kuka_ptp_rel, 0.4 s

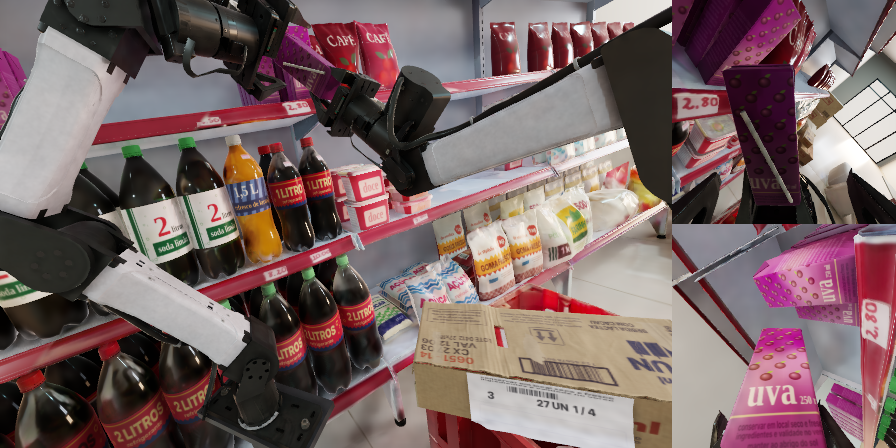R joints 61 119 103 60 -9 107, 256 216 917, 21 70 68, 5 69 -72, 44. L joints -44 56 105 -53 -36 -44, 210 239 959, 99 -13 -5, -6 -74 67, 91. Camera -210 -28 813, 83 48 -28, 45 -88 -19

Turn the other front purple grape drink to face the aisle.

R: PTP_REL {A1 0.17, A2 0.00, A3 -0.24, A4 0.49, A5 0.64, A6 -34.98}
R: GRIP(19.0)
L: PTP_REL {A1 0.53, A2 -0.53, A3 -0.73, A4 0.68, A5 0.70, A6 0.47}
L: GRIP(91.7)
